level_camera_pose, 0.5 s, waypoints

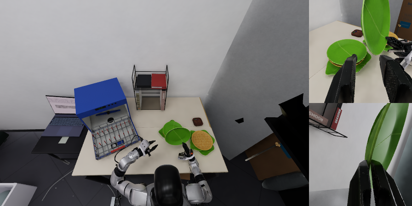R 227 883 362, -49 -53 70, -33 -63 -71, 4. L 14 792 325, 81 17 55, 57 -2 -82, 28. Camera 1051, 1 76 65, 100 -1 0
R557721341451447570467437429004 L503698331581517555557498418028

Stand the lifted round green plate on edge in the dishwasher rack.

R548721337442443558474446420000 L503699331581518556557497418027
